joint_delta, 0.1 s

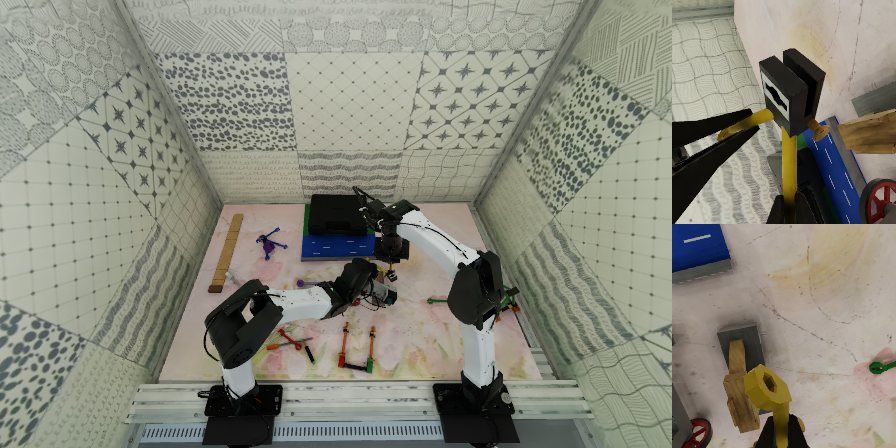R joints 32 119 111 -81 10 43, 361 -121 141, 9 -15 -99, -20 -97 13, 7. L joints -52 103 56 20 -15 90, 343 -63 133, 72 -52 -45, -30 35 -89, 7. Camera -99 53 877, 64 0 -77, -1 -100 -1

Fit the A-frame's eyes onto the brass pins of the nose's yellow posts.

R500500500500500500493 L500500501498501501493
